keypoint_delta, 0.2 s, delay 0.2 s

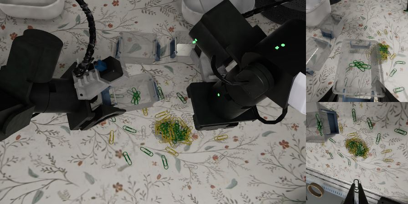R 108 581 191, -25 97 -1, 95 24 19, 6. L -40 631 248, 78 59 22, 28 -1 -96, 56. Camera 704, 4 93 36, 100 -5 0

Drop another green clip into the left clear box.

R440498560445470497429477496 L500500500488501540511500460
